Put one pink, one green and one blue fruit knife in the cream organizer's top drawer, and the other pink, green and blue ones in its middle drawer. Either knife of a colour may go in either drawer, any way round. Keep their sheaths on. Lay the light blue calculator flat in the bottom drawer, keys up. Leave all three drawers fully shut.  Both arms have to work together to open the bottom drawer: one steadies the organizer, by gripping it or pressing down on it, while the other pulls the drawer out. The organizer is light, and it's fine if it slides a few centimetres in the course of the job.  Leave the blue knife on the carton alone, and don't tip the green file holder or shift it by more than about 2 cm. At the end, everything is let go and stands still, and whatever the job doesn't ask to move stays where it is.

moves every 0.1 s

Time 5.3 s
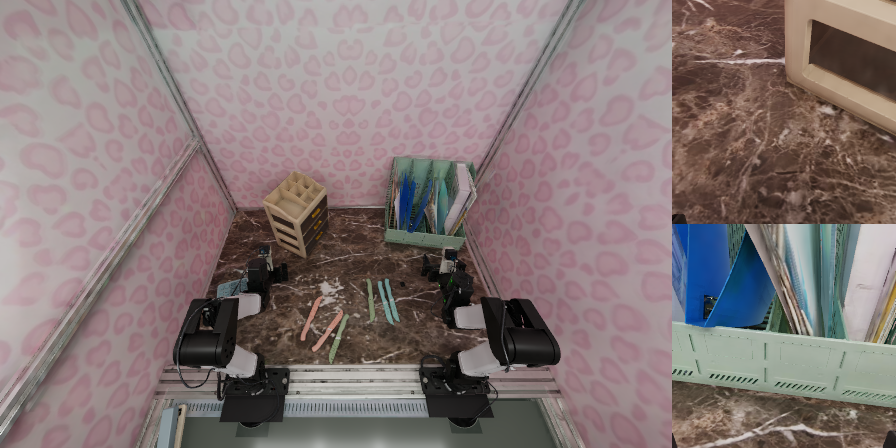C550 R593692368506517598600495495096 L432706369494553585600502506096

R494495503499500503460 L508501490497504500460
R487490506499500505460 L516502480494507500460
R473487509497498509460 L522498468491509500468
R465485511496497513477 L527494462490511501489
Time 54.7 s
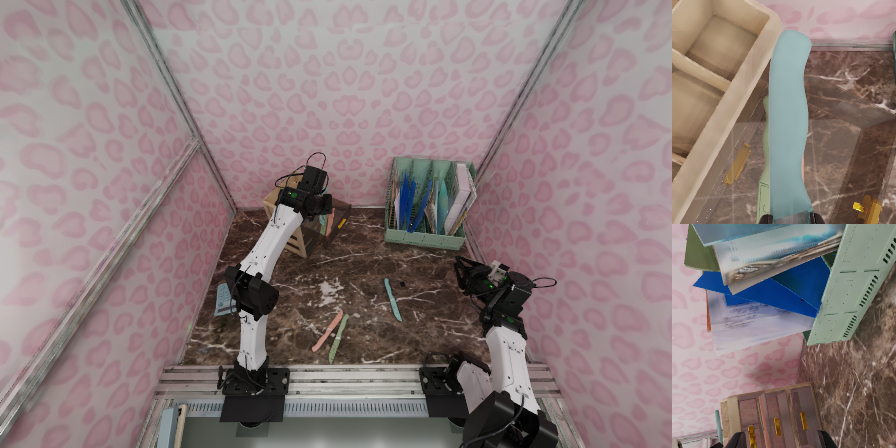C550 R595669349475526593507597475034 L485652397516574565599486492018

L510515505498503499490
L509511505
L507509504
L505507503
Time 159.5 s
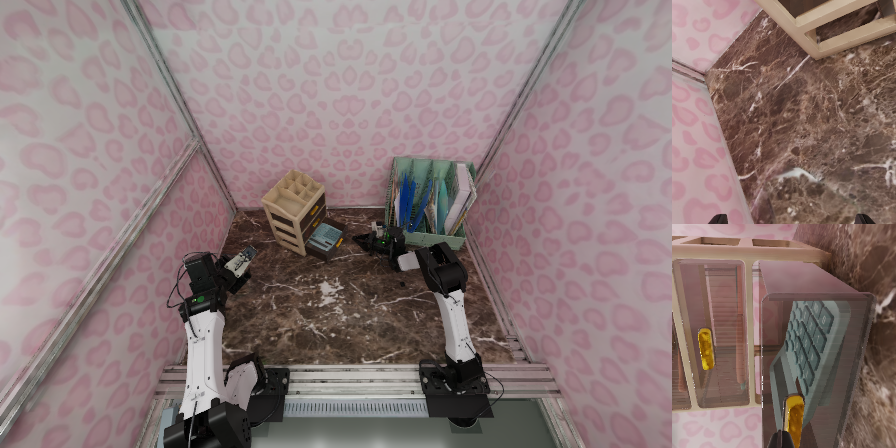C550 R514704398412514546514599497000 L417667346500560580573555459059

R504515497494502499500 L490520488491503485500
R504515497494502499500 L495517490493504486500
R504515498493502499500 L499516491494504487500
R504515498493502499500 L502517491494504488500
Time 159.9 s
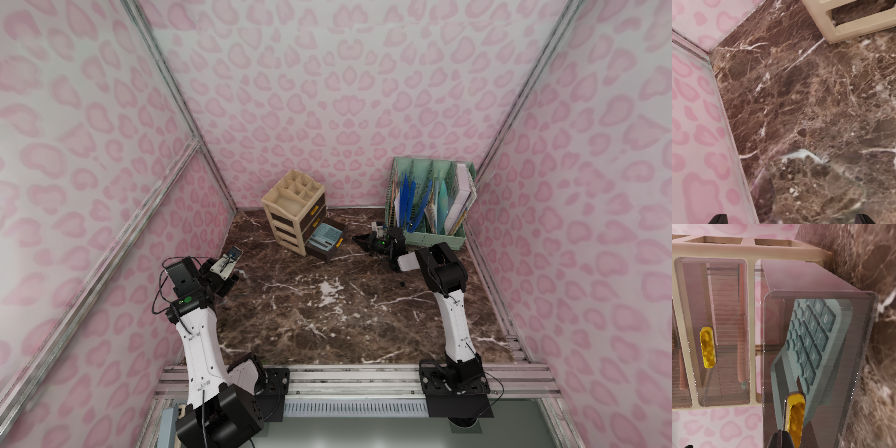C550 R514703398412513546514599498000 L409667343500560580578550463059

R504516498493502499500 L504518493494505488500
R503516498493502499500 L506518494494505489500
R503516498493502498500 L506519494494505489500
R503516498493502498500 L506518494494505489500
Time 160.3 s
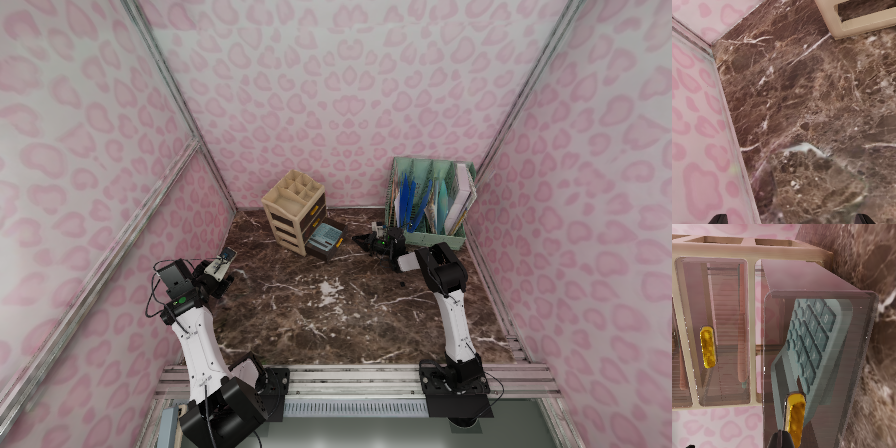C550 R514703398412513546514599498000 L406667342500560580581547465059

R504516498493502498500 L508518496494505490500
R504516498493502498500 L509518496494506490500
R503516498493502498500 L511518496494506490500
R503516498493502498500 L510519496495505491500
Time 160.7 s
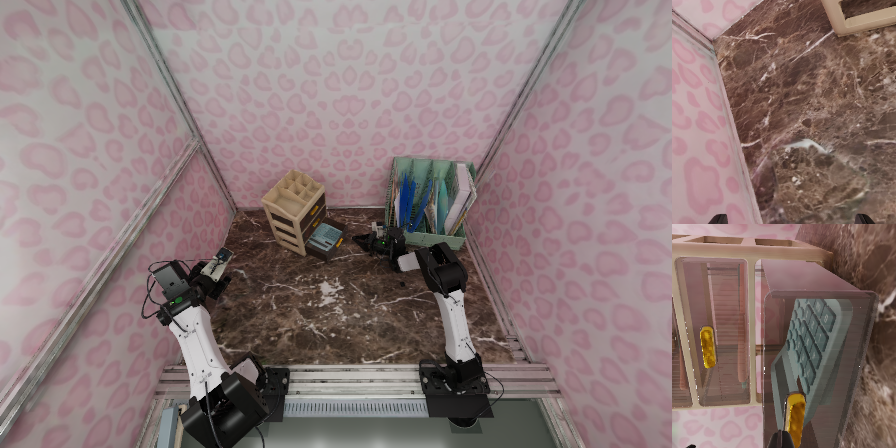C550 R514703398412513546514599498000 L405666341500561580582546465059

R504516498493502498500 L510519497495504493500
R504516498493502498500 L511520498495504493500
R503516498493502498500 L511520498495504493500
R503516498493502498500 L511520498495505493500
R503516498493502498500 L511520497495505493500
R504516498493502498500 L512521497494504493500
R503516498493502498500 L512521497494504493500
R503515498493502499500 L512521497494505493500
R503515499493502499500 L511521497494504493500
R503515498493502499500 L511521497494504492500
R503515498493502499500 L511522498494505492500
R504515499493502499500 L511521498494505492500
R504515499493502499500 L512521498494505492500
R504515499493502499500 L512521498494505493500
R500500500500500500500 L500500500500500500500
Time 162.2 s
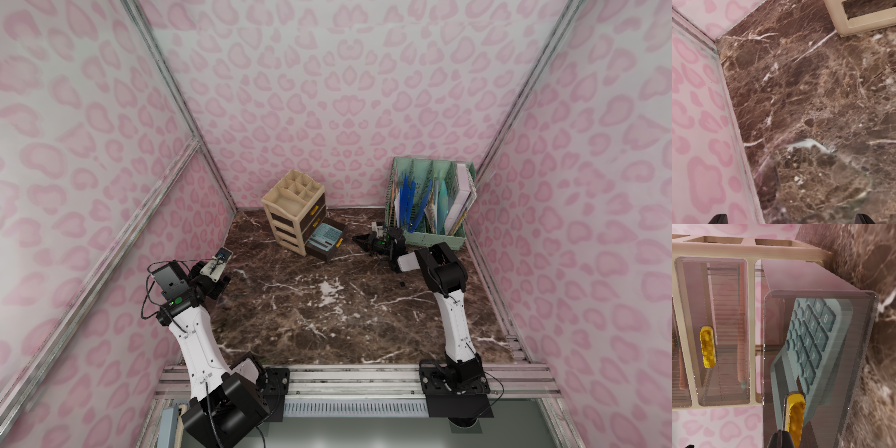C550 R514704398412513546514599498000 L404666341499560580582547466059

hold
hold
L503508500498501496500
L504515500496502494500
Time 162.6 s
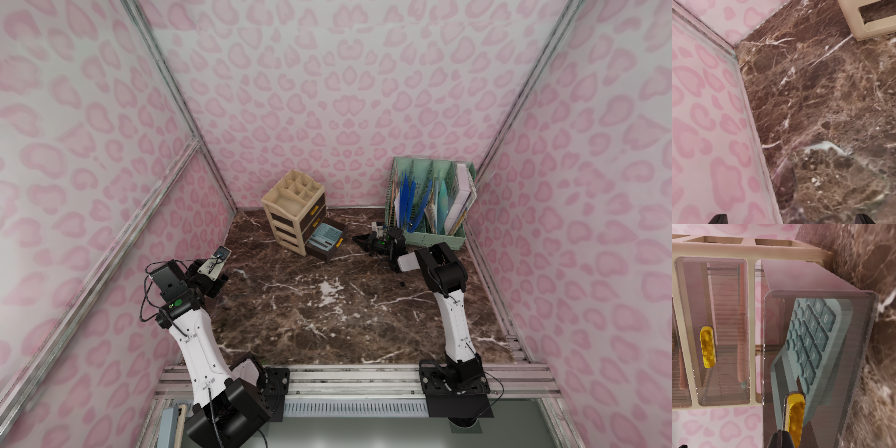C550 R514704398412513546514599498000 L403662341495557582580552469059

L505516500495502494500
L505516500495502494500
L505515500496502494500
L506514500496502495500
L506514500496502495500
L505514500496502495500
L506514500496503495500
L506514500496503495500
L506514500496503495500
L506514500496503495500
L506514500496503495500
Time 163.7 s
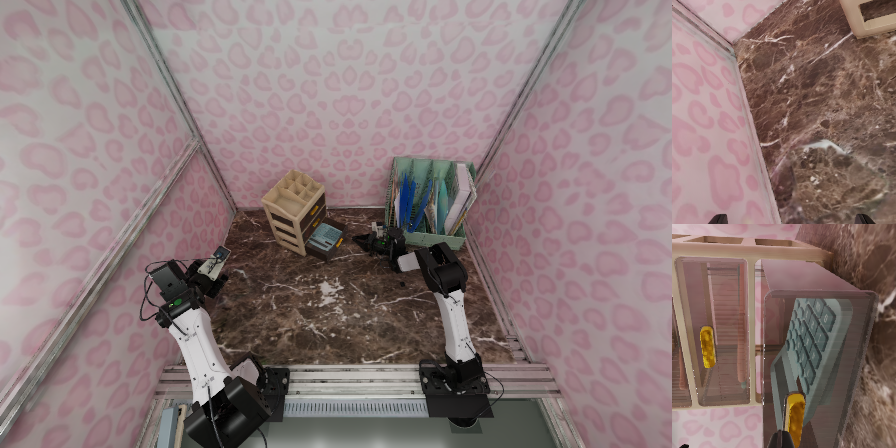C550 R514704398412513546514599498000 L403663341495558581580551469059

L506513499496503495500
L507510499497502496500
L506507498498502497500
L506506499499502498500
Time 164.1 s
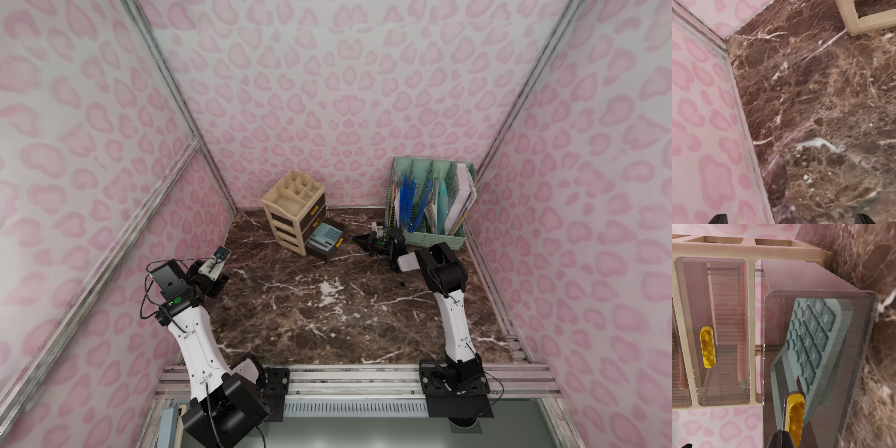C550 R514704398412513546514599498000 L403665342496559580581549468059

L505506498499502498500
R495507505497501499500 L506506499499502498500
R490514511494502499500 L506506499499502498500
R483518517492503498500 L505506499499502498500
R478523522490502498500 L505506498499502498500
R473517517493501498500 L506506499499502498500
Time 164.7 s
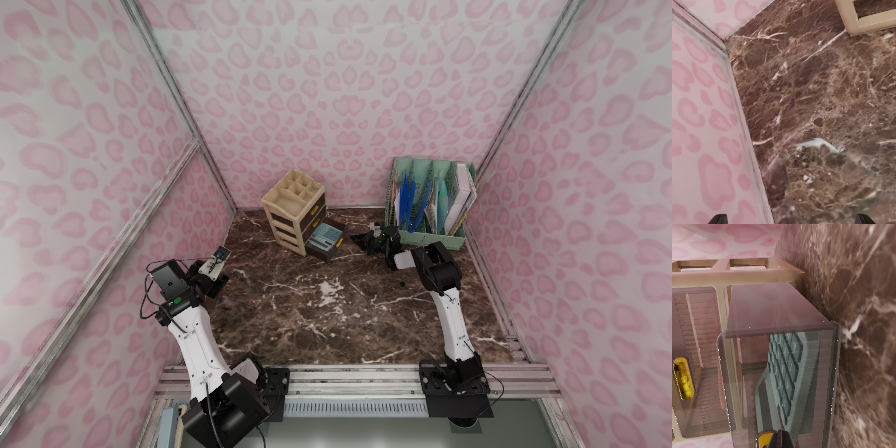C550 R512709403414518549515598490000 L403665342496559580581549468059

R469505514497499499500 L506506499499502498500
R466496513 L505506499499502498500
R465492515503498501500 L505506498499502498500
R462493517503498501500 L505506499499502498500
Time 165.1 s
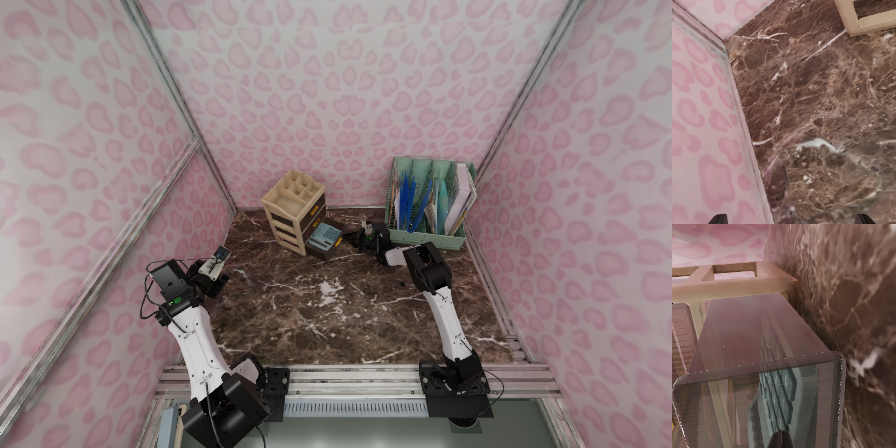C550 R503711408415521548516598486000 L403665342496559581581549468059

R458494518503498501500 L505506499499502498500
R455494518503498500500 L505506499499502498500
R454493517503498500500 L505506499499502498500
R456494516 L505506498499502498500
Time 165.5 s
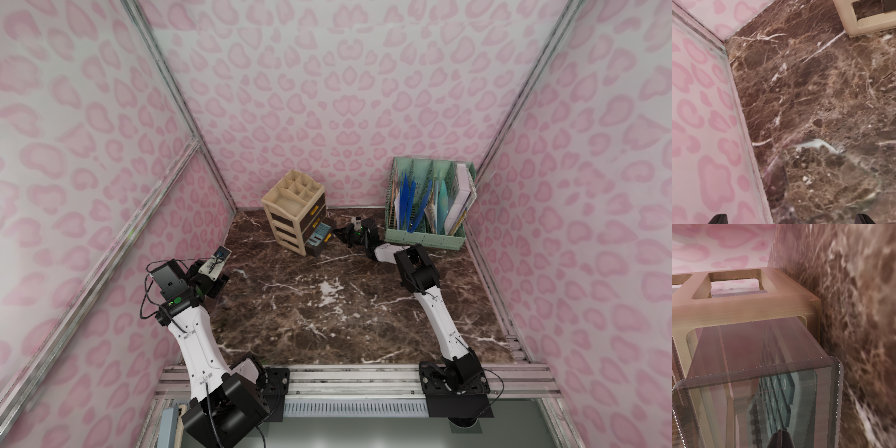C550 R491712415415521548516598486000 L403664342497559581581548468059

R458494514 L505506498
R465494511 L504506498
R470495508 L503505498
R476495504 L503505498
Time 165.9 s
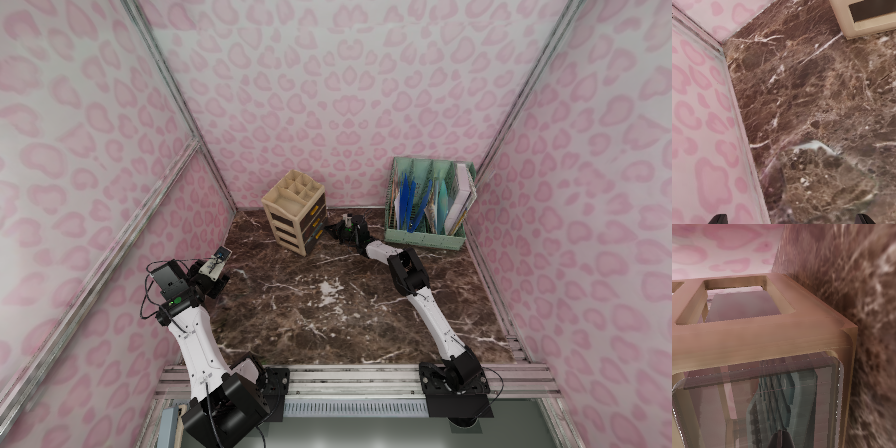C550 R483712419415521548516598486000 L404665342498559581581548467059

R480495502 L503505498
R485495499 L503505498
R487494497503498500500 L503505498
R489490496504497501500 L502505499
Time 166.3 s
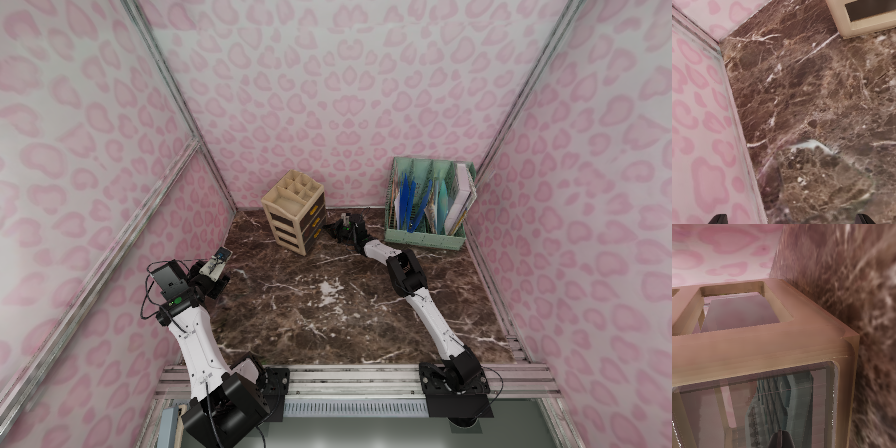C550 R481712421415522549517597485000 L404665341498559580582547467059

R489486495506495502500 L502503499
R494480493508494503500
R498475490509493503500
R511475484509494503500
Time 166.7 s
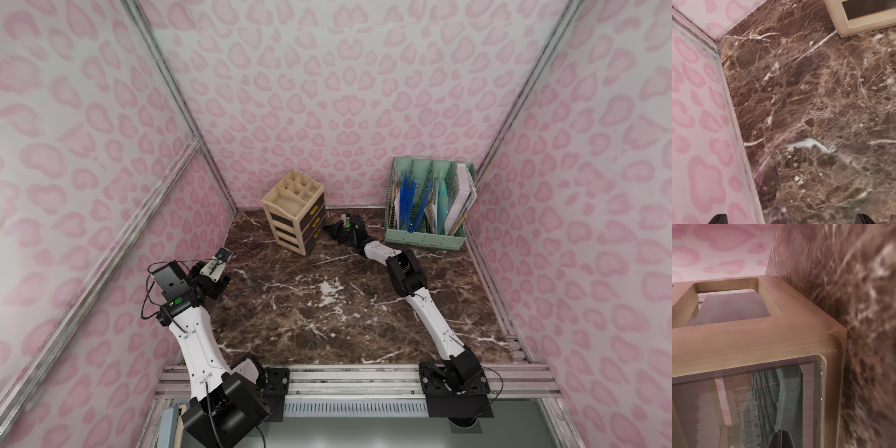C550 R481713419415521548517598486000 L404666341499560580582547466059

R522471480509494503500
R517471484508495503500
R519467490509496503534
R518464492510496503534
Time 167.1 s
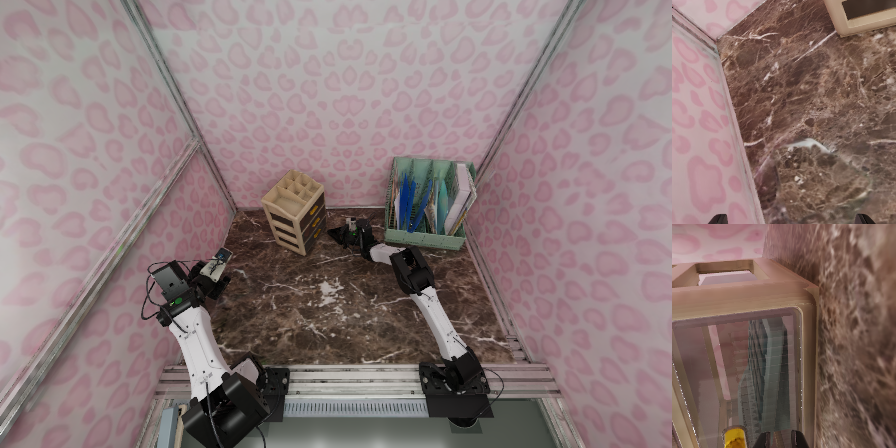C550 R487713414414522546517598486011 L404666341499560580582547466059

R518462489509496503522
R515461491510496503500
R511459494511496503500
R506458496512496503500
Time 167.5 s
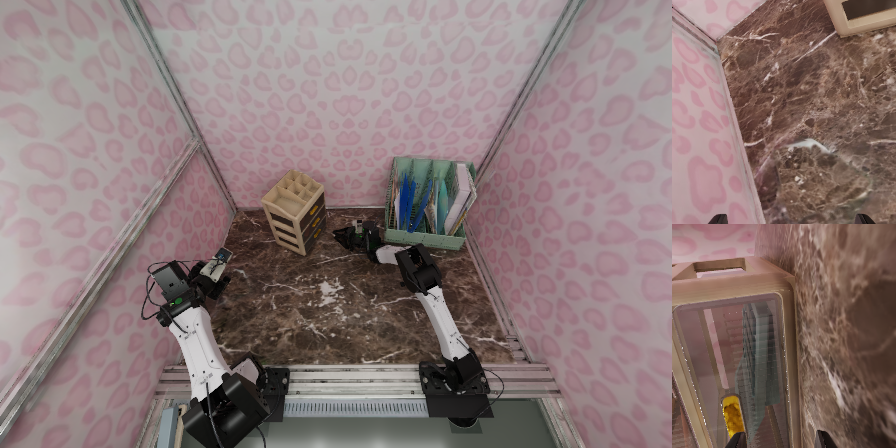C550 R494714410415524546518597483033 L404666341499560580582547466059

R503457497512495504500
R502455497513495504500
R501455498513496504500
R498458501512497503500
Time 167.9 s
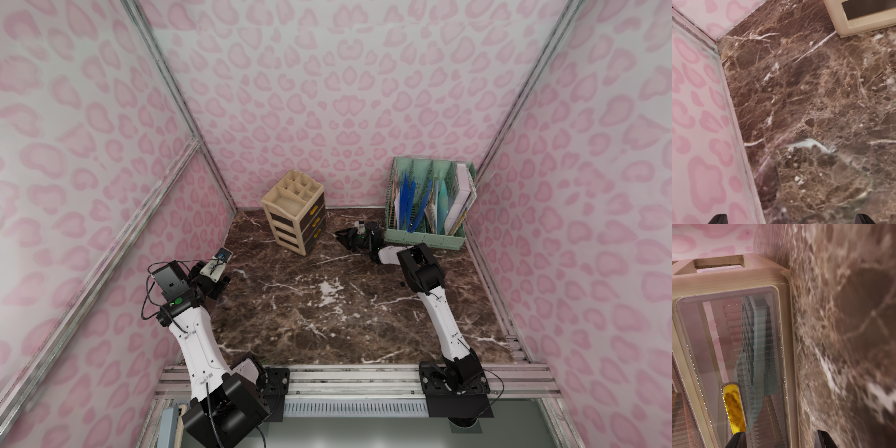C550 R496713409414524546518597482033 L404666341499560580582547466059

R495461503511497503500
R494465505510498503500
R494465505510498503500
R494465505510498503500
R494465504510498503500
R493465504510497503500
R494466504510498503500
R495466505509498503500
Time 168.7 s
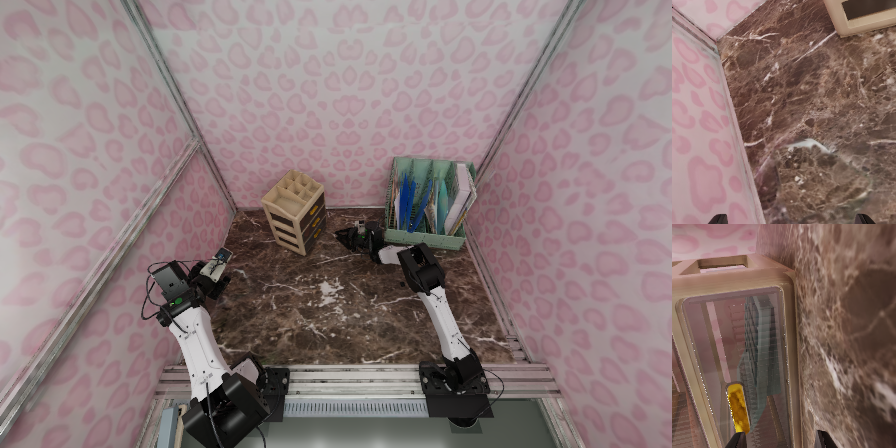C550 R496713409414524546518597483033 L404666341499560580582547466059

R495467505509498503500
R496467505509498503500
R495468504509498503500
R495468504509498502500
R495469504509498502500
R496468504509498502500
R496468504509498503500
R496468504509498503500
R496468504509498502500
R495468504509498502500
R495468504509498503500
R495468504509498503500
R500500500500500500500
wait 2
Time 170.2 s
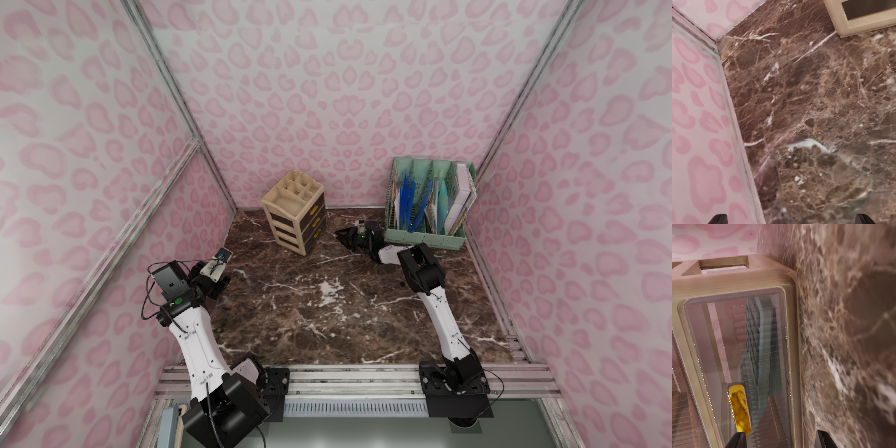C550 R496713409414524546517597483033 L404666341499560580582547466059

R499498499
R498498499
R499498499
R499498499
R499498499
R498498499
R499498499
R499498499
R499498499
R499498499
R499498499
R499498499
R499498500
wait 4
R500498500
R500494498500500500500
R501489497498500499500
R502476496
R502460498
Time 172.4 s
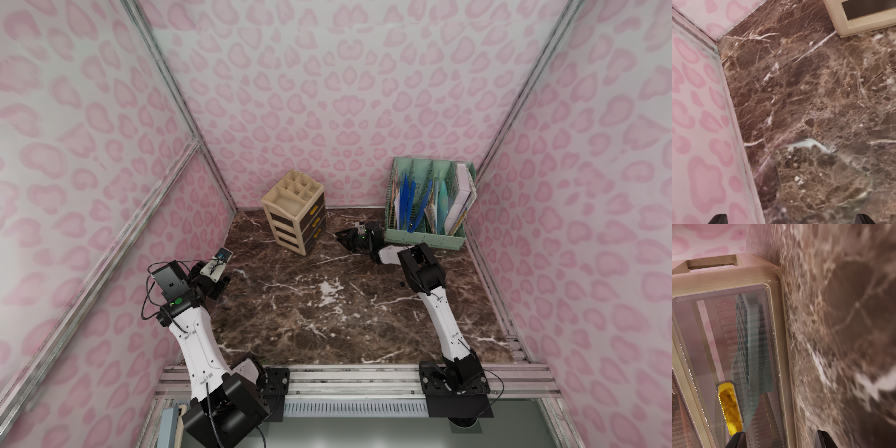C550 R497713408415527545519596479033 L404666341499560580582547466059

R499436502503500501500
R497422506506500503500
R498434505505500502500
R499448504504500501500
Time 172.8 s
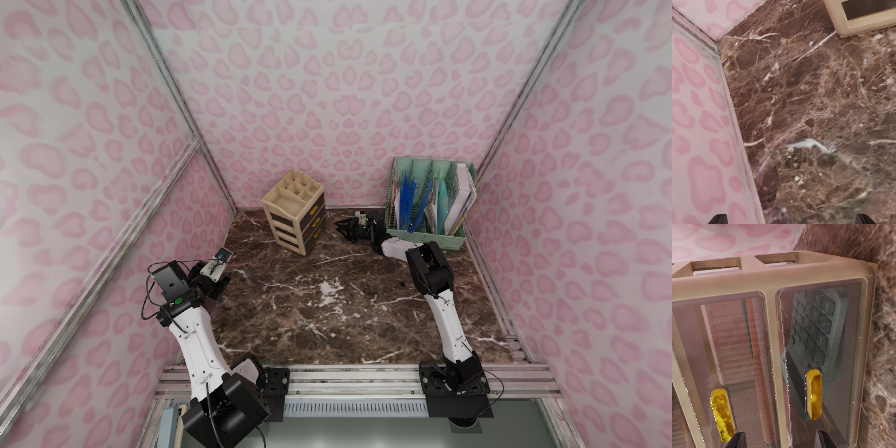C550 R496695409414523546517597483033 L404666341499560580582547466059

R500469501
R500483500
R500490500
R500491501
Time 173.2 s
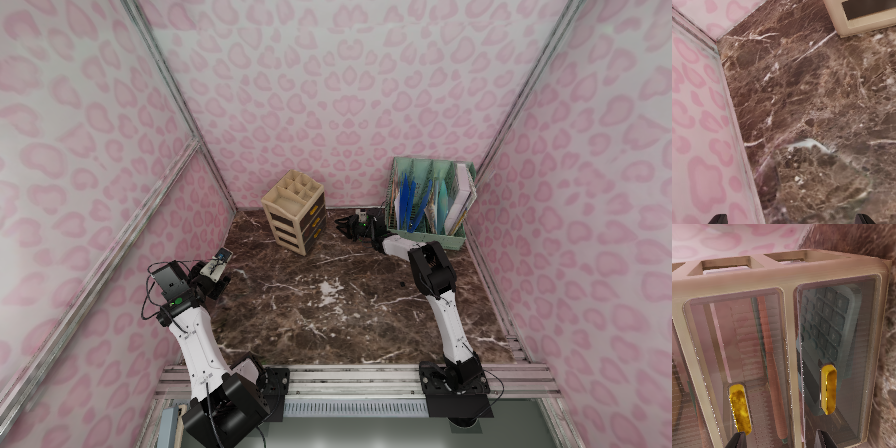C550 R496693409414524546518597482033 L404666341499560580582547466059

R500492501
R500495501502500500500
R500496501
R500496501
R500496501
R500496501
R500496501
R500496500
R499496500
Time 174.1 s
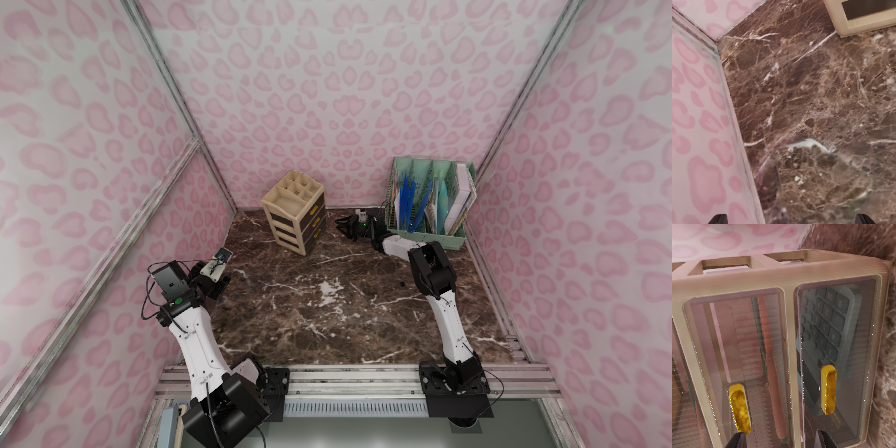C550 R496693409414524546518597483033 L404666341499560580582547466059

R500496501
R500496501
R500496501
R500496500
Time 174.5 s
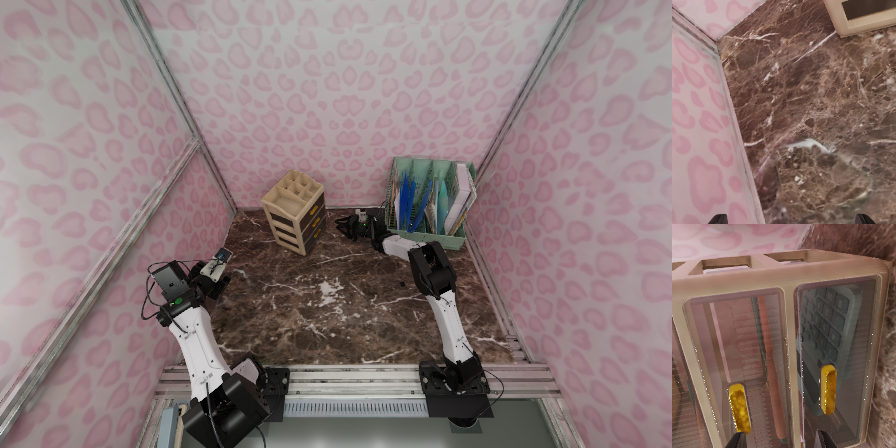C550 R496693409414524546518597483033 L404666341499560580582547466059

R500496500
R500496501
R500496501
R500496500
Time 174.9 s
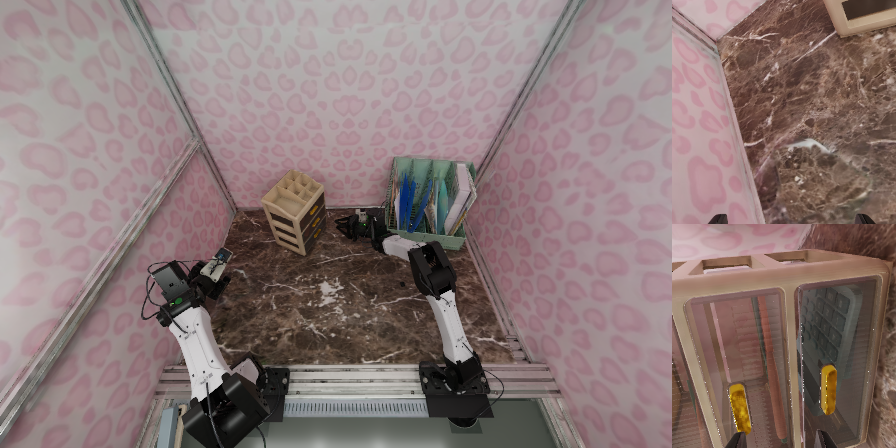C550 R496693409414524546518597483033 L404666341499560580582547466059

R500496500
R500496500
R500496501
R500496500
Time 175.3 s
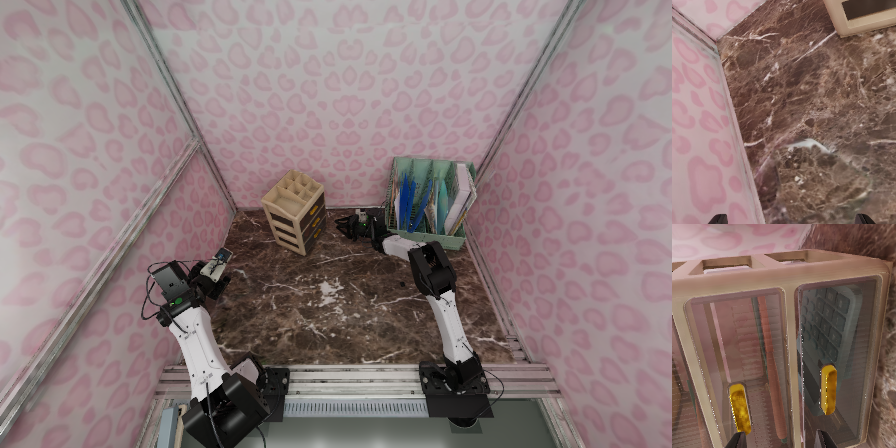C550 R496693409414524546518597483033 L404666341499560580582547466059

R500496500
R500496500
R500496500
R500496500
R500497500
done
